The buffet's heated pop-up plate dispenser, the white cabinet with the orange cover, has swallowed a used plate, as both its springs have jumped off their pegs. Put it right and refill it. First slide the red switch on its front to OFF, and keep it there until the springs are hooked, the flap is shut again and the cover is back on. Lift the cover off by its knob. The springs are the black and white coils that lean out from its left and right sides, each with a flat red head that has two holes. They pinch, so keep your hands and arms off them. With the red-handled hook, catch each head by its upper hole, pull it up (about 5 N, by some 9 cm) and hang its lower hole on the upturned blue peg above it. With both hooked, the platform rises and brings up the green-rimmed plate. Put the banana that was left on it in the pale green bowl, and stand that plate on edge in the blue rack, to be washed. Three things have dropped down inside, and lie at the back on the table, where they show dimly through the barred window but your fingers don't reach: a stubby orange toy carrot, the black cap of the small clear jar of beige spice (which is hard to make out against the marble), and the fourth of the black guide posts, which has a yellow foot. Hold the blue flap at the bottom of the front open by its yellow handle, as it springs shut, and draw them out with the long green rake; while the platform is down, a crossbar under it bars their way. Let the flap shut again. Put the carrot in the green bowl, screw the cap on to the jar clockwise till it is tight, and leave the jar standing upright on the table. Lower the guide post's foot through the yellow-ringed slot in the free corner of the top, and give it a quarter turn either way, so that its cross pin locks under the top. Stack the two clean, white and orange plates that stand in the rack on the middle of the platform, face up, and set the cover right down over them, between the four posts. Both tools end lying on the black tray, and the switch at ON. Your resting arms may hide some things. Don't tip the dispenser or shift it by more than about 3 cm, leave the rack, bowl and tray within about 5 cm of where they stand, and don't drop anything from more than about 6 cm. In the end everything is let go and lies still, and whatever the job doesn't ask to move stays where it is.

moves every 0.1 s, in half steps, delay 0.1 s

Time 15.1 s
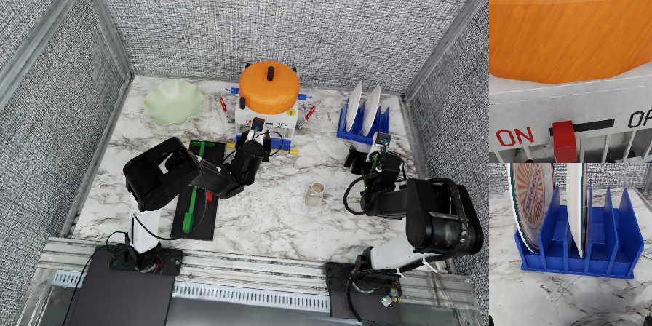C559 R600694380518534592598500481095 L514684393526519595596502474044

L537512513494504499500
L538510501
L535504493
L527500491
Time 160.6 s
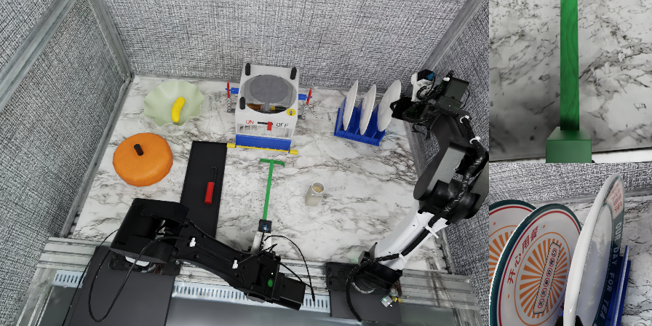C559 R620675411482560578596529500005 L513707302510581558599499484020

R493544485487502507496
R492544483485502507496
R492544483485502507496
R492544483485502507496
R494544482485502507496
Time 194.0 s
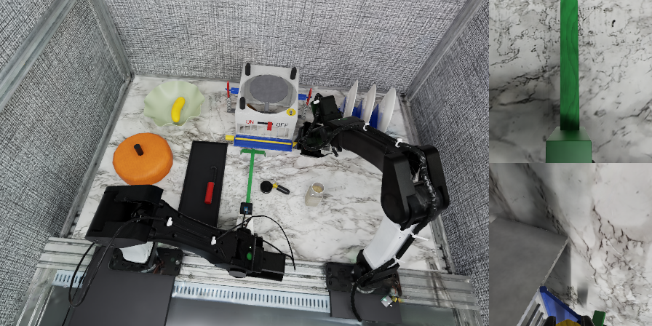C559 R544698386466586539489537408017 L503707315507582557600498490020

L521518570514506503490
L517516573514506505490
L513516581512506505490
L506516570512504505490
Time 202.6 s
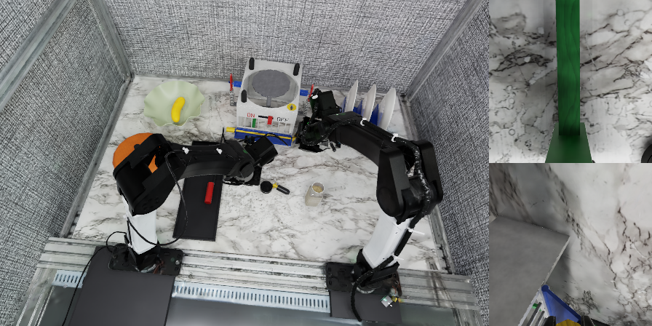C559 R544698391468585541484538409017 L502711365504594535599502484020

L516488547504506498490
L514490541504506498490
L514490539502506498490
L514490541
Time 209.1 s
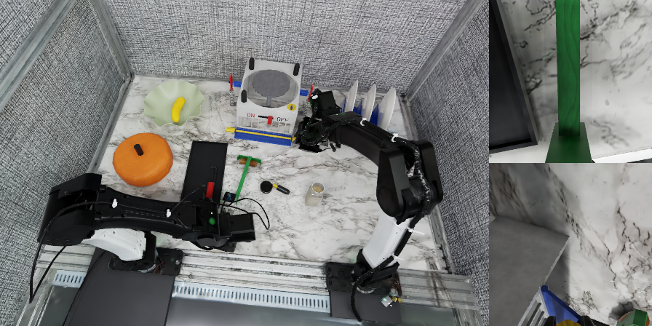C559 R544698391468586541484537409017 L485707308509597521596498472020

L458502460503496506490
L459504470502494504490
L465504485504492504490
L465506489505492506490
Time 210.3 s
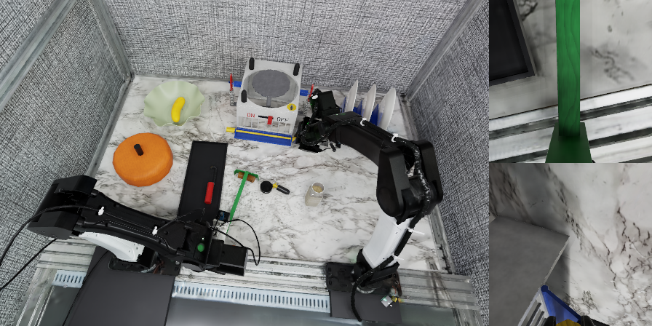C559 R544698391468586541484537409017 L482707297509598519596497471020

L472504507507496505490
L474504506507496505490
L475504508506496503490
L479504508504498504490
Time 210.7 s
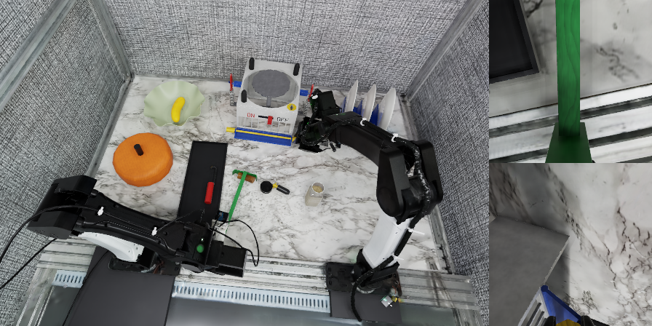C559 R544698391468586541484537409017 L480707297507598520596498471020

L487502507
L494500505
hold
hold
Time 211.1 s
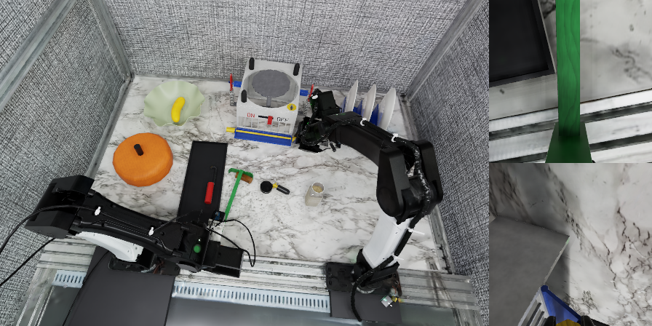C559 R544698391468586541484537409017 L478707298506597521596500472020

hold
hold
R499514490 L503488516
R500528480 L505476532
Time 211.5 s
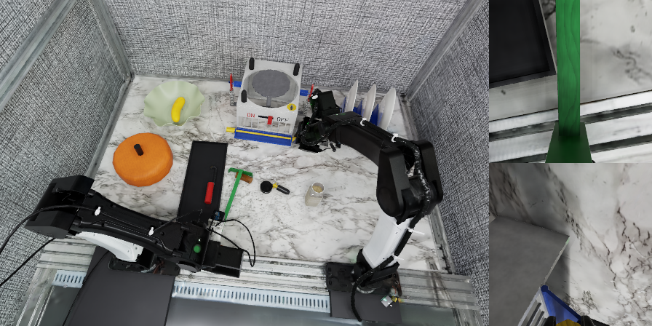C559 R544699391468586540484537408017 L478707298506597522596500472020

R500542480 L507448535
R501542490 L511420529
R499526494 L513426515500508498490
R500532500 L503426516500506500490
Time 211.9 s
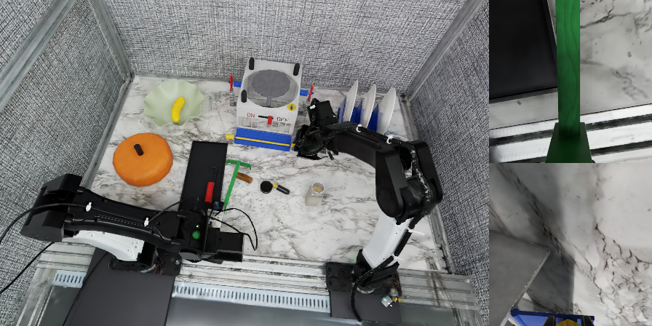C559 R543705388468585542484539409017 L480698303508597522597498474020

R500542504 L490428523500504504490
R501542506 L490434523
R501540510 L481436534502500502490
R501532512 L468442545504498502490
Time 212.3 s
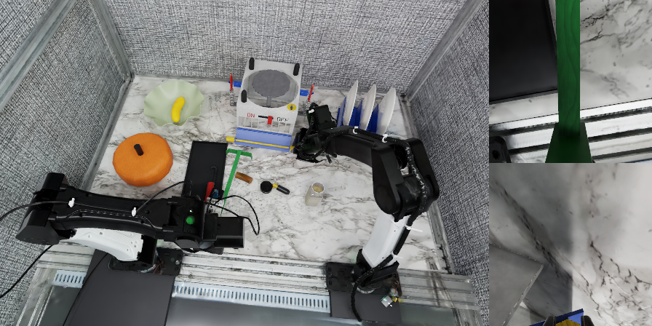C559 R543710389468585542484539409017 L479689307507597522597499475020

R501528512 L461442556506496501490
R501524514 L460446564506496501490
R503520512 L458454568508496501490
R503518512 L462462566506498501490
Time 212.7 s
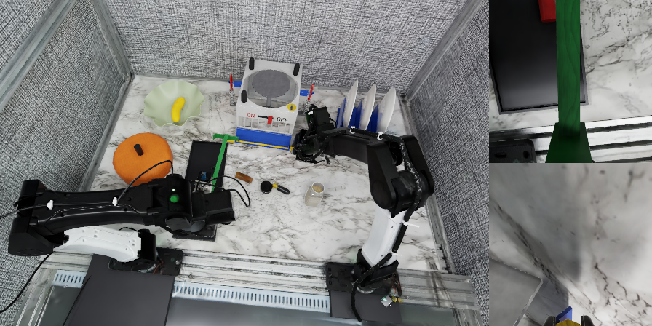C559 R544713391468585542484539409017 L471682317504597525599500484020

R503516510 L471498555508500499490
R503514510 L484532544508502497490
R503512510 L491558537508502497490
R503510508 L501572532508500495490
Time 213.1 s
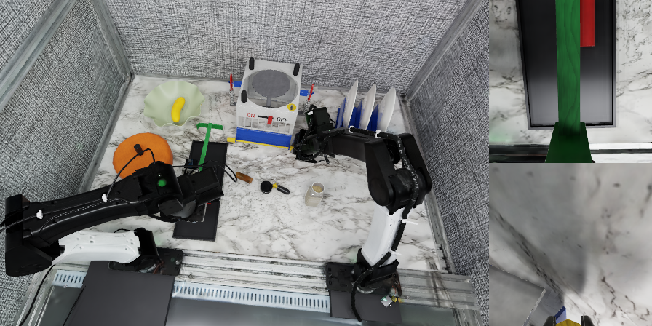C559 R544714392468585543484540409017 L463687323499596526599504489020

R503508506 L513572531511498491490
R502508504 L517572529513498487490
R502506502 L522566520511500485490
R502506500 L527554514511500485490
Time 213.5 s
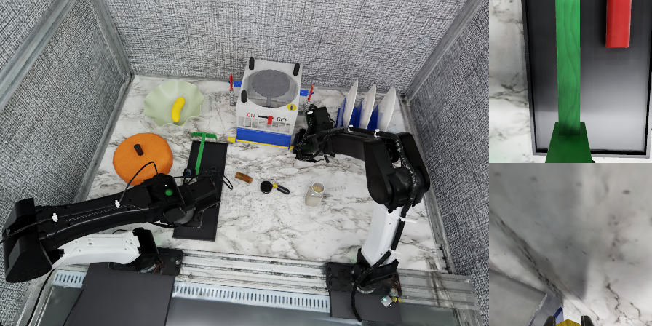C559 R544715393468585542484539409017 L460701324496596527599507491020

R500504498 L533544507509500485490
R500502498 L533534505509500485490
R500502496 L528530503507500487490
R500502496 L527520506505498488490
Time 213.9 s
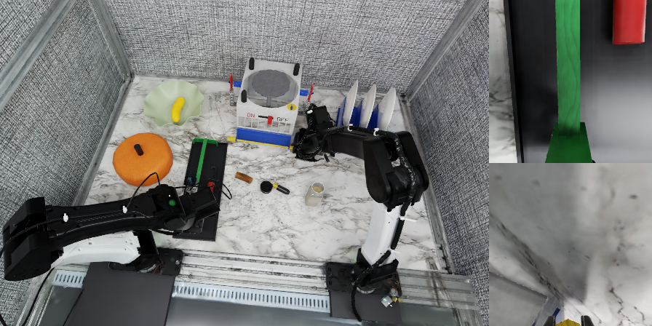C559 R544715393468585541484538409017 L460708323498596529599505490020

R500502496 L525516506505498489490
R500502496 L522512504505498489490
L520512500503500492490
L518512500503498492490
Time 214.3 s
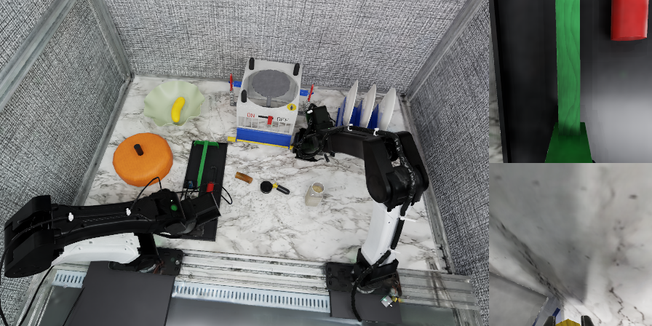C559 R544715393468585541484538409017 L461711322499595530599504491020

R500502496 L518512500503498494490
L516514501503498494490
L516510503503498494490
R500502496 L516504505503498492490
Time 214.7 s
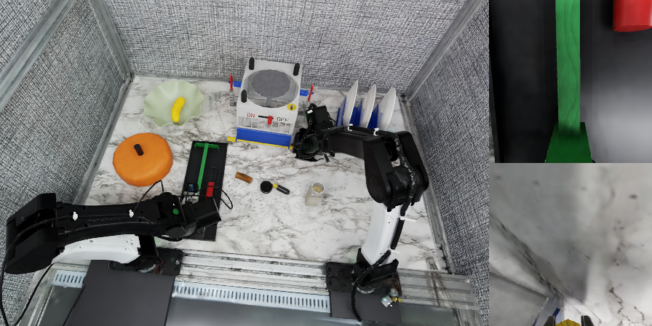C559 R544715393468585541484538409017 L461713322499595530600504491020

L516500505501500494490
L514500505501500494490
L514500505501500494490
L514498505501500494490
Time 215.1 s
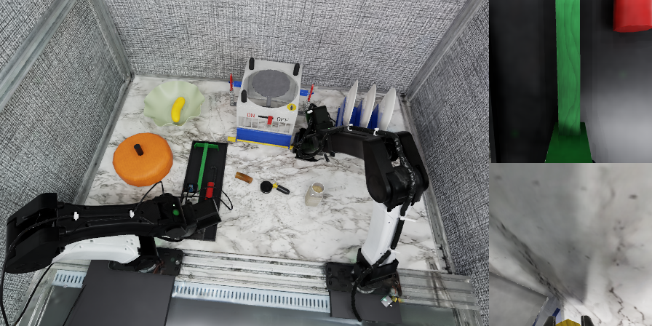C559 R544715393468585541484538409017 L462714322500595531600503491020

L512500503
L508500501
L506500499
hold
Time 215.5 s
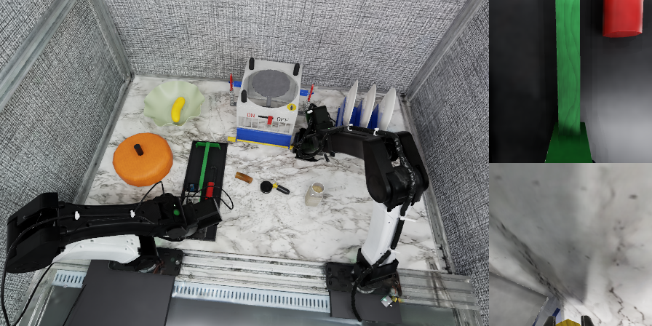C559 R544715393468585541484538409017 L463714322502595531600501491020

hold
hold
hold
R502502498498500500524
R502502498498500500524
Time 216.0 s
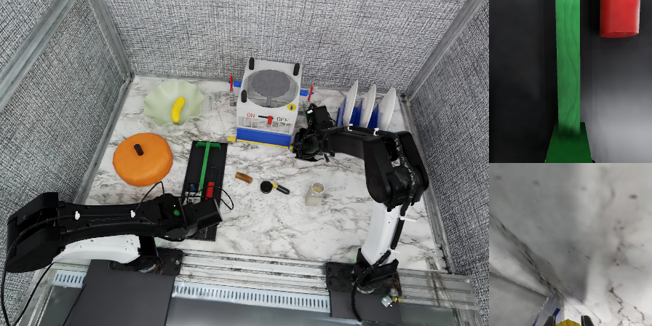C559 R544715393468585541484538409020 L463714322502595532600501491020

R502502498498498500520
hold
hold
R500498504
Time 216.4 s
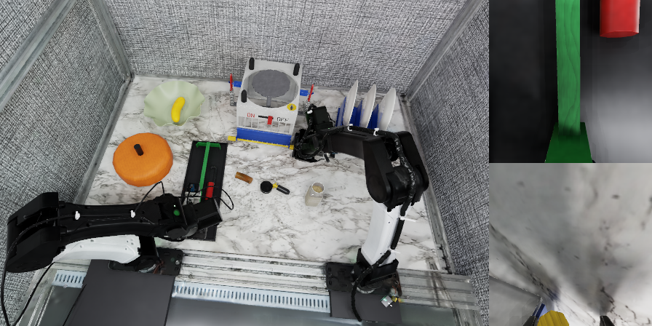C559 R544715392467586540484536408040 L463714322502595532600501491020

R503498506
R502498504
R513468491
R526438476
R530412459506492495500
R530394451510484495500
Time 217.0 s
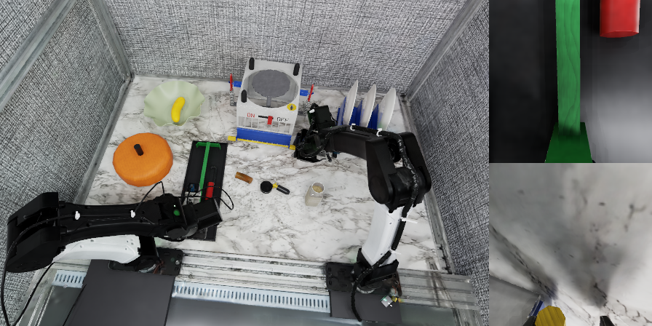C559 R547710390467586539485536408040 L463714322502595532600501491020

R516424450509470491500
R504464453507458485500
R496494454506450481500
R492498457508446481500
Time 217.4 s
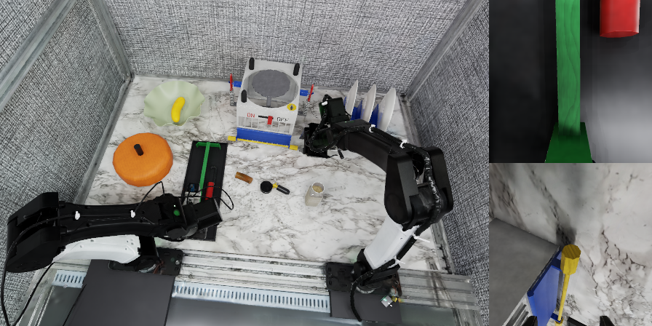C559 R548700386466585539501542409040 L463714322502595532600501491020

R490490461512444483500
R489480465514442483500
R487474467516442482500
R487472467516442482500
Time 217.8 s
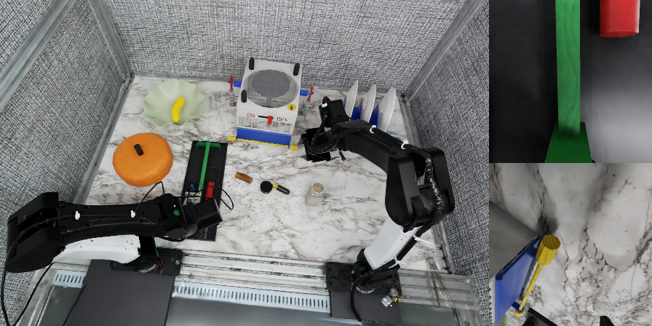C559 R548701381463587533528544415040 L463714322502595532600501491020

R487468471519442484500
R485464473519442486500
R484462475521442486500
R482460478521440486500
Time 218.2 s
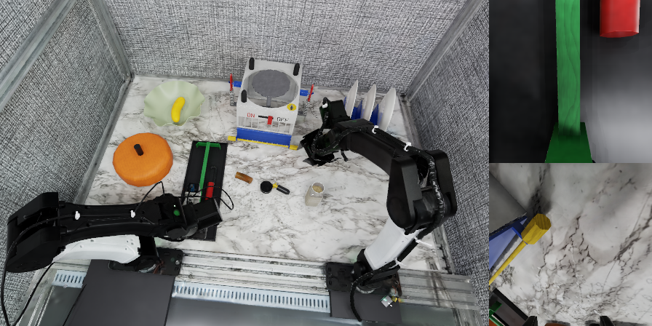C559 R548699377462589527552545427040 L463714322502595531600501491020

R482462476521440486500
R482462476521440486500
R482462474519440486500
R481462472519440486500
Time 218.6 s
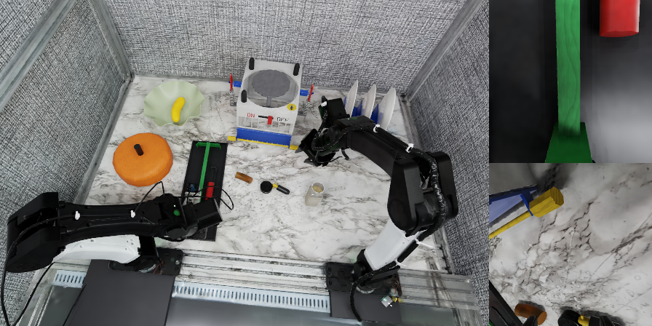C559 R546697374462590522573544447040 L463714322502595531600501491020

R482462474519440486500
R483464471519440486500
R483466471519440486500
R485464471521442486500
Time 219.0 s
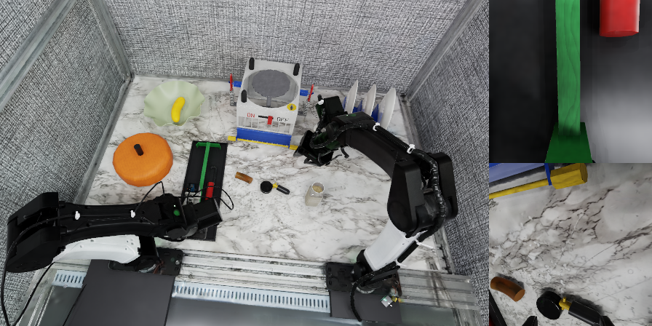C559 R545695371463591517587541472040 L463714322502595531600501491020

R485466471521442484500
R487466471521442484500
R487466473521442484500
R491470473521442484500
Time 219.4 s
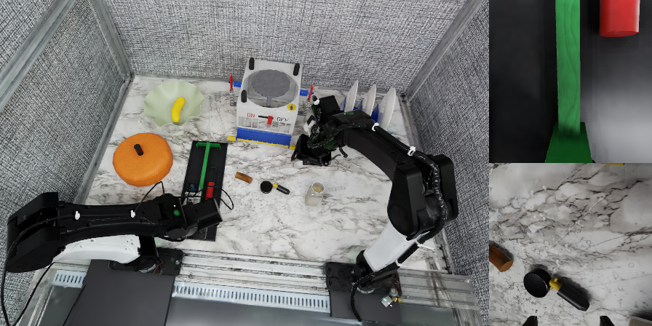C559 R542693367464592513593536500040 L463714322502595531600501491020

R491470473521442484500
R491472473521444484500
R490472475521444484500
R491474473521444484500
